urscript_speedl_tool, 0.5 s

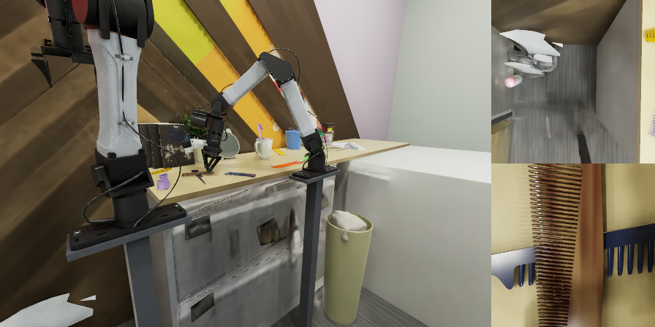R -150 204 828, -24 97 -7, -29 0 96, 66. L -432 -78 577, -27 90 35, 78 0 62, 92. Camera 230, 0 22 97, 100 1 0

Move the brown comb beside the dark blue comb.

speedl(in_tool([0.011, 0.007, 0.008, -0.02, 0.03, 0.00]), a=5) # right
rq_move(69) # right
speedl(in_tool([0.000, 0.000, 0.000, 0.00, 0.00, 0.00]), a=5) # left
rq_move(0) # left
